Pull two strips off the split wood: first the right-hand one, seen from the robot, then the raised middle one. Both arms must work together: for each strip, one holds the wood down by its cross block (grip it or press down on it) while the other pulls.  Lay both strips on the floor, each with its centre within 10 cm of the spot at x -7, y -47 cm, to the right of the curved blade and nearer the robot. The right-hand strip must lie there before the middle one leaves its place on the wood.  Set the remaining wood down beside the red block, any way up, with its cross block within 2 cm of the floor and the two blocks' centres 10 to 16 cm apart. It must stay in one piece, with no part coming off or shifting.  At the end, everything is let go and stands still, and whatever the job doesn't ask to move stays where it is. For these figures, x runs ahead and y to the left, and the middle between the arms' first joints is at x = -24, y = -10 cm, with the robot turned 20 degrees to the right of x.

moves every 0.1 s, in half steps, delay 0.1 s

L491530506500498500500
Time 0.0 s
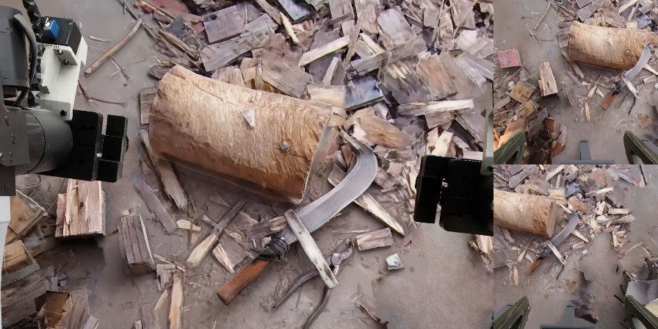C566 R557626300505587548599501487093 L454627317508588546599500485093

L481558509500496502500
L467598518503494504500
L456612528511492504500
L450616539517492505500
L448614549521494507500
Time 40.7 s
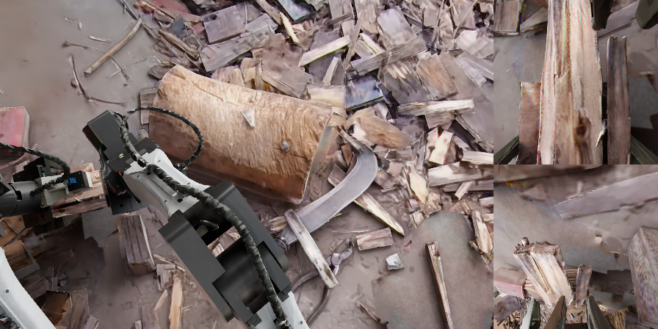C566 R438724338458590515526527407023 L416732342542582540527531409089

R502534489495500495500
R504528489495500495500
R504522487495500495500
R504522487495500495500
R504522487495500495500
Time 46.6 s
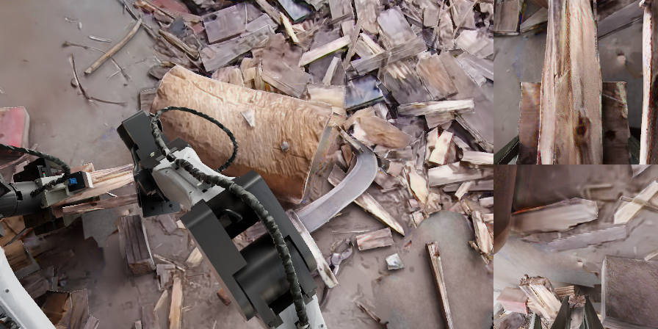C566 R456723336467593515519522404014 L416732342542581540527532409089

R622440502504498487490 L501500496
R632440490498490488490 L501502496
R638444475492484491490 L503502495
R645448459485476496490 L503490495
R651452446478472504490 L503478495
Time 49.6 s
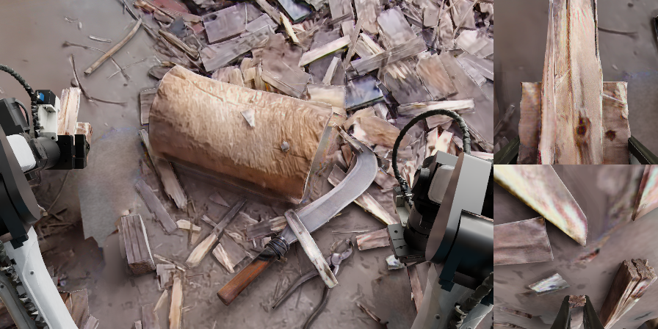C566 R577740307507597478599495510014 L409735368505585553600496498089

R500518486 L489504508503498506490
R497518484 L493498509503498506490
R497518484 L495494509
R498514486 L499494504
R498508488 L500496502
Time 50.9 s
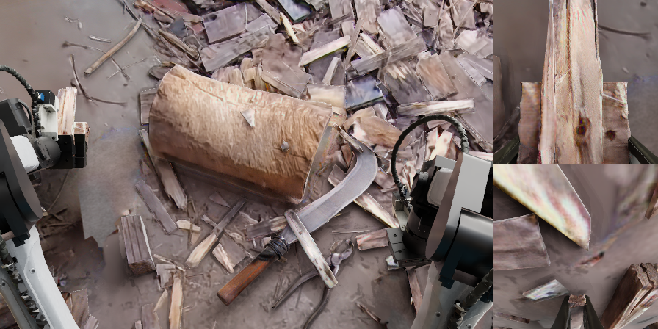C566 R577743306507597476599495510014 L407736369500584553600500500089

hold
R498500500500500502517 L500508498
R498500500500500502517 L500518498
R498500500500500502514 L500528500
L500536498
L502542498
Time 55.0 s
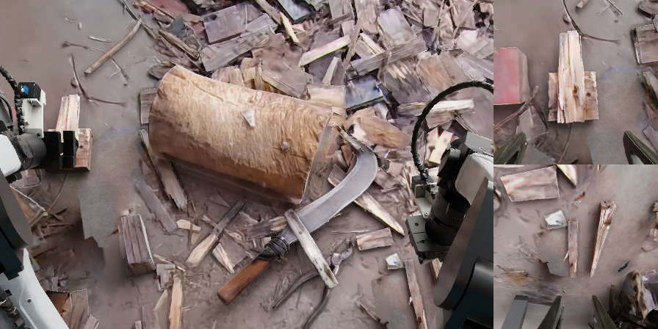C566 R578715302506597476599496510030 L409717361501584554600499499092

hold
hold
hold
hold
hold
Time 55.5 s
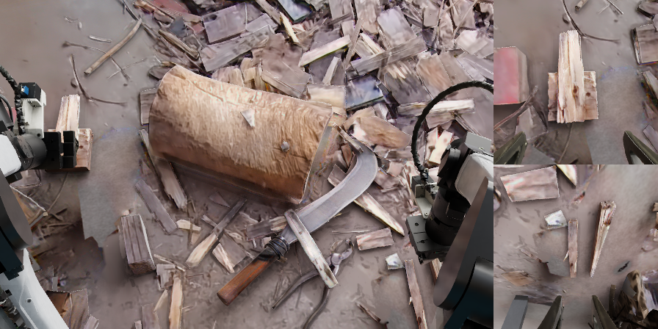C566 R578715302506597476599496510030 L409717361501584554600499499092

hold
hold
hold
hold
hold
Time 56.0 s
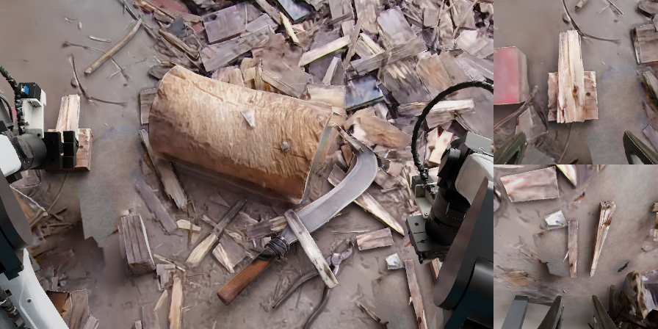C566 R578715302506597476599496510030 L409717361501584554600499499092

done
